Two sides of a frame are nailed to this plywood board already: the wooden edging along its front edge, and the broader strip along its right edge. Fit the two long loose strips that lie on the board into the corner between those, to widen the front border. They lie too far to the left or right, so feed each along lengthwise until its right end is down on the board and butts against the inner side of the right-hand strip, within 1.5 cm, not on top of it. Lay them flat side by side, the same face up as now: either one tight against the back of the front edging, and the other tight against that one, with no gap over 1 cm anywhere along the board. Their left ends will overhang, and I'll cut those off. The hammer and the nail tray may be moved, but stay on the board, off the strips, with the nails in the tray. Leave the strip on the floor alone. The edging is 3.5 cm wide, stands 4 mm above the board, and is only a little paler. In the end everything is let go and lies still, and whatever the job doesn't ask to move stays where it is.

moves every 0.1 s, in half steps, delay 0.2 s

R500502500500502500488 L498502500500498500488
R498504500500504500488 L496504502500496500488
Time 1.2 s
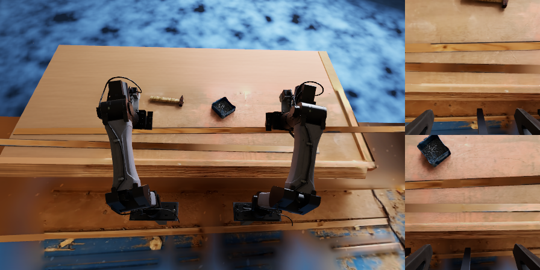C559 R576671370500589546600501498092 L437672370500590545600499501092

R494520504496514504493 L484520505496486496494
R490534505494524506500 L472532509494478494500
R482558509489542509500 L449556517493458490500
R481572513489560513500 L431572526489444487500
R479588519487578515500 L412590534487428485500
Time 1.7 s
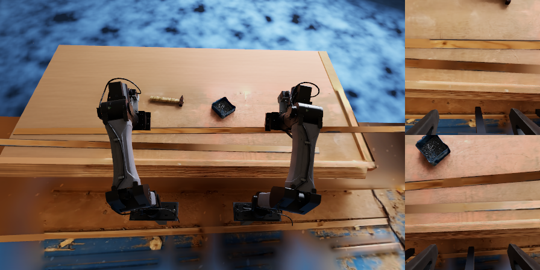C559 R574675370500590543600503493080 L436675369500591541600497507081

R479596523487590517500 L402598539487420483500
R478604529485598517500 L396604539487412483500
R478612529483602517500 L394604541487410483500
R476612529483604517500 L394604539487410485500
R475610525483604517500 L394606537487408485500
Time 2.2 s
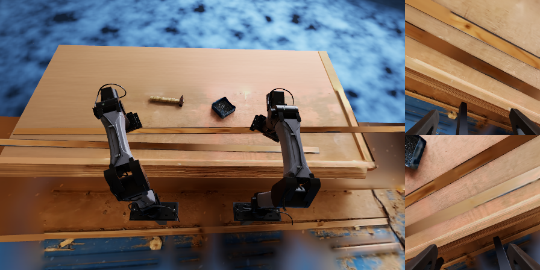C559 R566697374505596527584510447080 L418698375495597525583491555081

R473610523483604517500 L394606533485408485500
R473612521481604515500 L394602535485408485500
R471608517481598515500 L396588537487412489500
R467604514481594517500 L402582535486414491500
R468586506483578517500 L421566524488428491500
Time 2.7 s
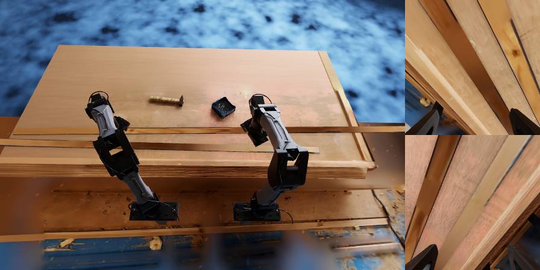C559 R560720380506599511538508408080 L399723381498600507540494591081

R470570500485566515500 L435554517488438493500
R478548493487546511500 L458530504490456495500
R483532489490532507500 L476514497492470496500
R489520483490518505500 L491504489492482496500
R491516480488510503500 L497500486492488496500
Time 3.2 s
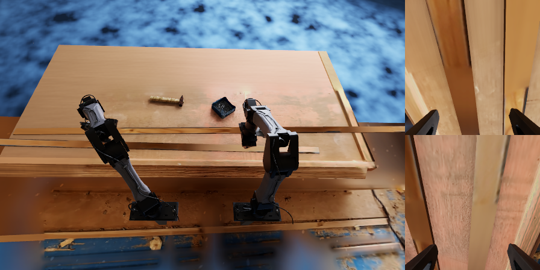C559 R556732384500600505501505400080 L387734387500600503507497600081

R493514476486506501500 L499502484490492495500
R495514474486504501500 L501504482490494495500
R495512474486502499500 L501504482490494495500
R495512476486502499500 L501504482490494495500
R497512476488502499500 L501502482490496495500
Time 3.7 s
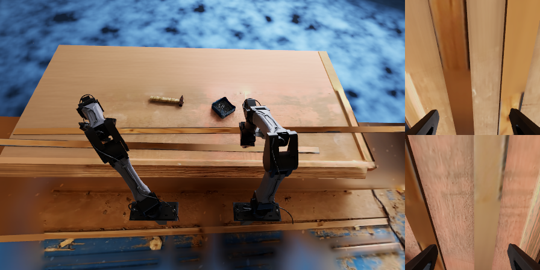C559 R556732384499600506497506400080 L386734388499600504504496600081

R499508476488500499500 L503502486492498498500
R501502480492500500500 L503500490
R501500486494500500500 L502500494
R500500492
R500500496
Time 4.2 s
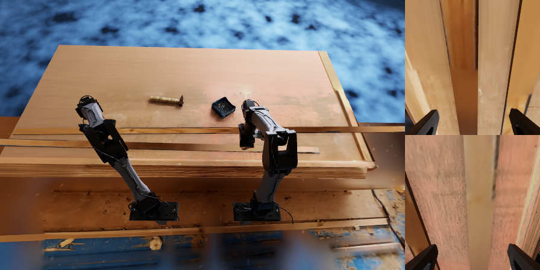C559 R555734382499600502496502400080 L386734386501600500502500600081

hold
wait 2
R500502500 L500502500
R500506498 L500506498
R500520496 L501520490
R500530498 L501534484
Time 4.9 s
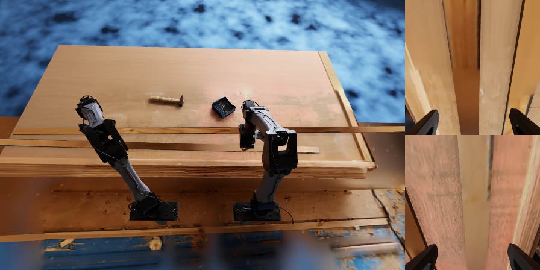C559 R555734381500600500496500400080 L386734385501600499502501600081

R498540506 L499546484
R497540516508498500500 L490540495506500504500
R497536522510498501500 L486530505510500507500
R497530524510498501500 L488528509510500507500
R499524526512500501500 L490524507508500504500
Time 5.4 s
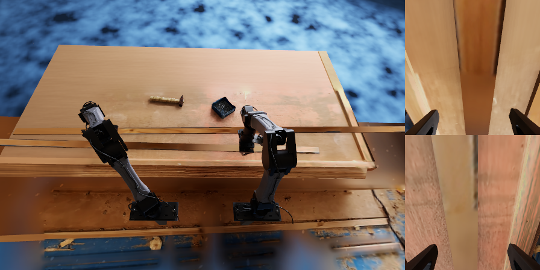C559 R555741377500600495496495400080 L388742381503600496501504600081

R499522526510500501500 L490524507508500504500
R499516524510500501500 L490518505506502504500
R499514522510500501500 L494522504
R499516520510500501500 L494524504
R499516518508500500500 L496526502
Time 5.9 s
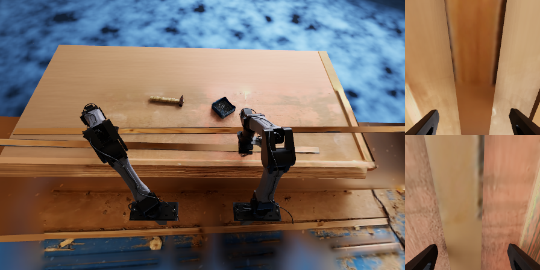C559 R555745378500600497496497400080 L387744382502600498501502600081

R499514520508498500500 L496526502
R499510520508498500500 L496524500
R499510520508498500500 L496520500
R499510520508498500500 L496518500
R499510520508500500500 L496516500
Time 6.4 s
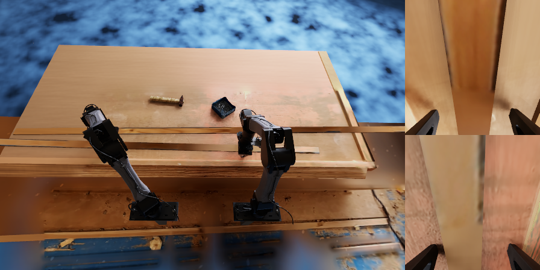C559 R555746377500600497496497400079 L387746382501600499501501600081

R499510520508498500500 L498516500
R499510520508498500500 L498512498
R499510520508500500500 L498510498
R499510520508500500500 L498510498
R499510520508498500500 L498510498
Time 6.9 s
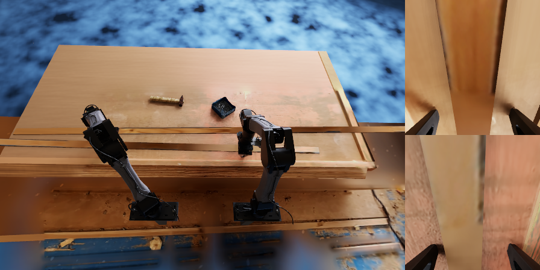C559 R555746378500600497496497400079 L387747383501600499501501600081

R499510520508498500500 L498510498
R499510520508498500460 L498510498500500500466
R499510520508498500460 L498510498500500500466
R499508510504500500460 L500510496500500498482
R502508502500500500460 L502510492
R502508502500500500461 L502510494
R502508502500498500461 L502510494
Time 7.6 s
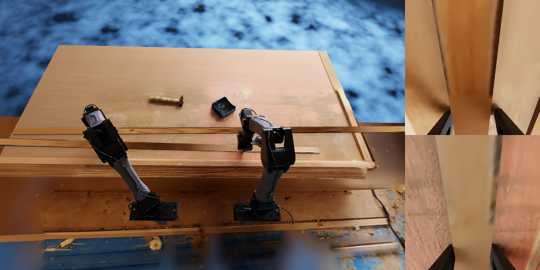C559 R555747380499600500496500400039 L386747383500600501501499600048

R502508502500498500461 L502510494
R502508502 L502510494
R502508502 L502510494
R502508502 L502510494
R502508502 L502510494
R502500502 L502506494
R502494502 L502504494
R502474502 L502496492
R502454502 L502490492
R506444500 L503486488
R510434499 L503482486
R534440494 L503482480
R555446489 L503482474
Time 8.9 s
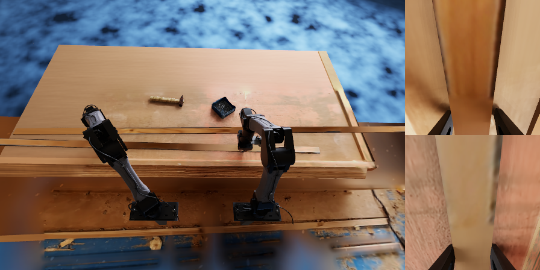C559 R555745379500600498496498400039 L386747383501600501501499600047

R597448483506496500490 L504482466
R625454476506496500490 L504482462
R648460470504494500490 L504482462
R656464474506494500490 L502482464496498502500
R647466480506492500490 L502482470
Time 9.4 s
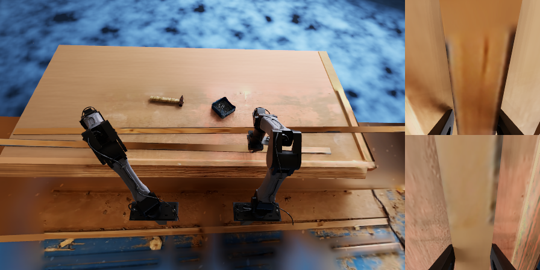C559 R570743377499600498496498400039 L386747380502600501501499600047

R635466485508492498490 L499482474
R604472495508492498490 L499482478
R582480504506490498490 L501484480
R550496509504490500490 L501484482
R530504510504490500490 L501486484
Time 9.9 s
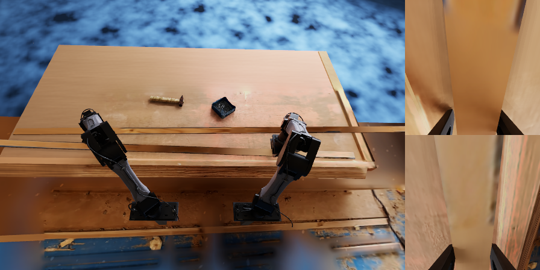C559 R598742371499600499495499400039 L386747378502600501500499600047

R517500513506492498490 L501488484
R515496513506492496490 L501488484
R517492511506492496490 L501490484494500504500
R520490507504492498490 L501490484492500506500
R528488505504492498490 L501490482486500509500
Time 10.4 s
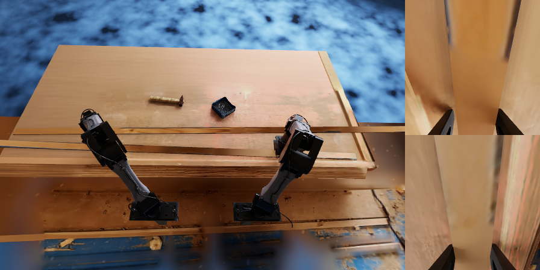C559 R600745372498600499495498400039 L386747377501600501500499600047

R536486504504492496490 L499490482479500515500
R540484508506492496490 L499488480473500521500
R542480510506492496490 L495488478469496522500
R545478514506492496490 L495490478471496521500
R547480512504492496490 L497490480473496517500
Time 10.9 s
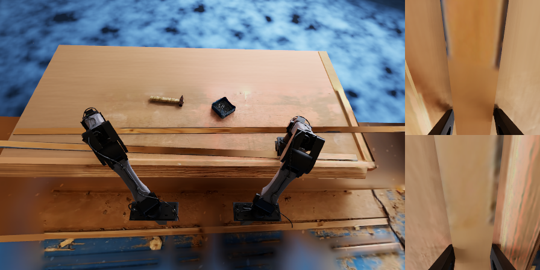C559 R603747371497600498495498400039 L386746377496600496501504600047

R546482510504492496490 L499492482479496511500
R542486506504492496490 L501494482484496507500
R536488504502494496490 L503494484488496503500
R532492504502494496490 L505496488490498501500
R528494505502494496490 L507496488490498499500
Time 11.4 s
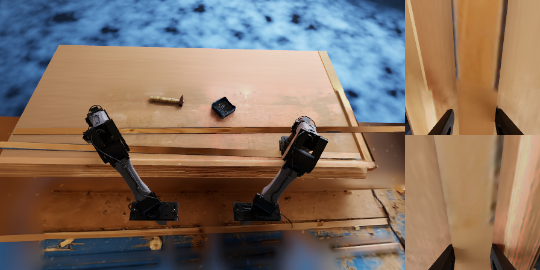C559 R608746372497600500496500400039 L385746376487598487500513599047

R526496505502494496490 L507496488490498499500
R526494505502494496490 L505496488490498499500
R526496503502494496490 L505496488492498500500
R526496503502494496490 L507496490494500498500
R526494505502494494490 L507496490
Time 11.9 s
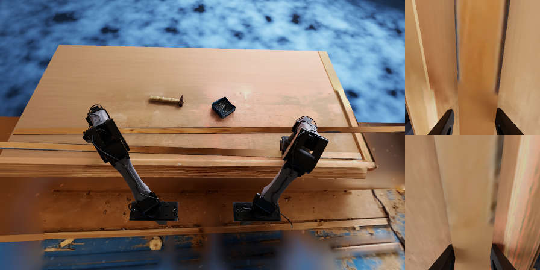C559 R609746372497600500496500400039 L385746376486598485499515599047

R526496505502494494490 L504498492
R524496505502494494490 L504498494
R524496505502494494490 L504498496
R522496505502494494490
R522496507502496494490
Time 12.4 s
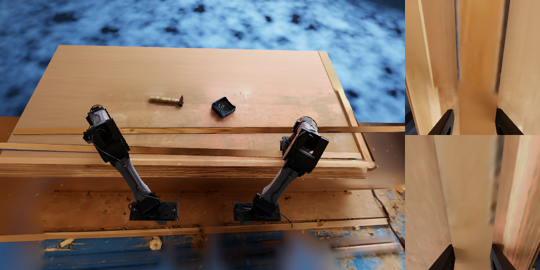C559 R609746372497600500497500400039 L385745375487598483499517598047

R522496507502496494490
R522496507502496494490
R522494507502496494523 L500498502502500500516
R522494507502496494523 L500498502502500500516
R520486507502496494521 L500502508504500500508
R512474505 L499504516508500498500
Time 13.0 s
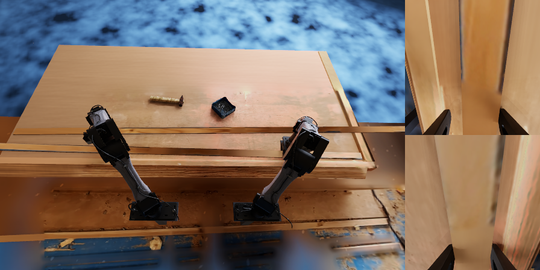C559 R610746372497600500498500400050 L386745373487597480499520598058

R506456504 L499506514508500498500
R504438502 L499506512508500498500
R500436496 L500506506508500498500
R495436490 L500506498508500498500
R493446486 L501506488508500498500
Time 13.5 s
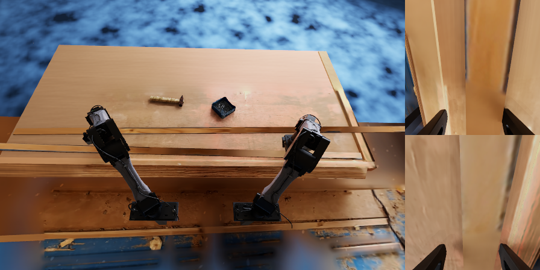C559 R613743374498600502501502400061 L386745373487597479499521598062

R495450488 L499506480508500498500
R495454490 L499506472506500498500
R496454492502504496500 L500504464
R498456494502504496500 L500504458
R498456494502504496500 L500504456
